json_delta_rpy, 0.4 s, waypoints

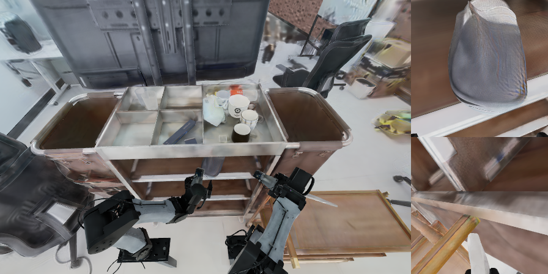R 227 -351 261, 66 -11 -75, 62 -49 62, 14. L 272 -21 207, 85 -30 -43, -33 -94 -1, 85. Camera -107 -41 958, 66 0 -75, -2 -100 -2

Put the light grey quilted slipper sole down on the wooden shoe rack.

{"right": {"position": {"x": 0.4, "y": -54.5, "z": -16.9}, "rotation": {"roll": -0.1, "pitch": -1.7, "yaw": -0.8}, "grip": 0.00}, "left": {"position": {"x": 24.5, "y": -12.7, "z": 3.6}, "rotation": {"roll": -1.5, "pitch": -2.5, "yaw": -0.9}}}
